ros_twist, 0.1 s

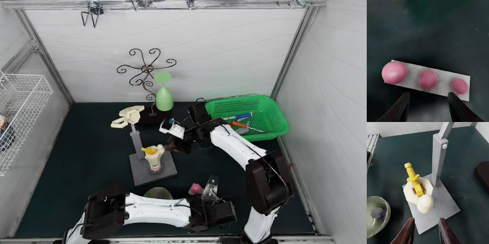R 334 -12 185, 8 78 -62, 99 -13 -3, 35. L 157 -164 62, 60 -23 -76, -34 -94 2, 58. Camera -140 -65 878, 65 0 -76, -1 -100 0

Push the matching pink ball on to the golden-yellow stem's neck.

right_twist: {linear: {x: 0.000, y: 0.000, z: 0.000}, angular: {x: 0.00, y: 0.00, z: 0.00}}
right_gripper: {position: 0.034}
left_twist: {linear: {x: 0.000, y: 0.000, z: 0.000}, angular: {x: 0.00, y: 0.00, z: 0.00}}
left_gripper: {position: 0.059}
